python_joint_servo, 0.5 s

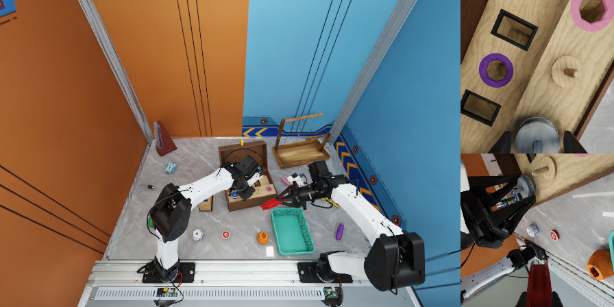R joints 8 74 55 -54 -55 34, 225 -134 177, 5 83 -56, -29 -52 -80, 19. L joints -46 108 87 -49 3 7, 301 -8 103, 20 -27 -94, -80 -61 0, 44. Camera -127 59 879, 65 1 -76, 0 -100 -1
right.servo_j([0.139, 1.295, 0.968, -0.950, -0.954, 0.596])
right.gripper.move(0.019)
left.servo_j([-0.798, 1.882, 1.520, -0.857, 0.048, 0.126])
left.gripper.move(0.044)

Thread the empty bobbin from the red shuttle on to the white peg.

right.gripper.move(0.000)
left.servo_j([-0.799, 1.869, 1.667, -1.032, 0.057, 0.166])
left.gripper.move(0.045)
